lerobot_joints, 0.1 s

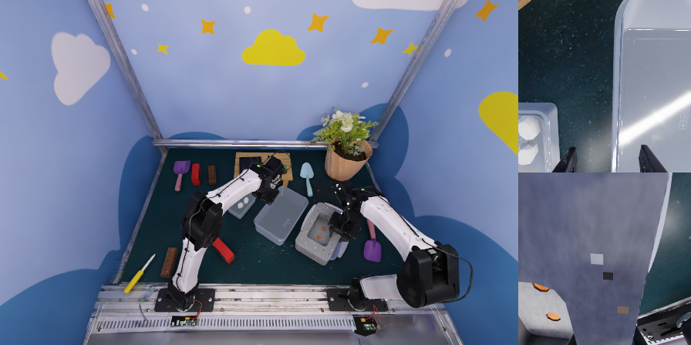R joints 11 79 59 -75 -7 46, 194 -247 110, -11 9 -99, -58 -81 -1, 28. L joints -39 121 105 -59 0 -3, 366 10 100, 21 -16 -96, -57 -82 1, 44. Camera -121 65 880, 63 -2 -78, -1 -100 2
{"right_j1.pos": 10.6, "right_j2.pos": 79.5, "right_j3.pos": 59.3, "right_j4.pos": -75.1, "right_j5.pos": -7.5, "right_j6.pos": 45.6, "right_grip.pos": 30, "left_j1.pos": -38.8, "left_j2.pos": 121.2, "left_j3.pos": 105.3, "left_j4.pos": -58.6, "left_j5.pos": -0.4, "left_j6.pos": -2.8, "left_grip.pos": 47}

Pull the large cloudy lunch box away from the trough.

{"right_j1.pos": 11.0, "right_j2.pos": 77.9, "right_j3.pos": 58.3, "right_j4.pos": -74.5, "right_j5.pos": -8.8, "right_j6.pos": 45.9, "right_grip.pos": 0, "left_j1.pos": -39.1, "left_j2.pos": 119.0, "left_j3.pos": 104.1, "left_j4.pos": -57.4, "left_j5.pos": -1.8, "left_j6.pos": -3.7, "left_grip.pos": 46}
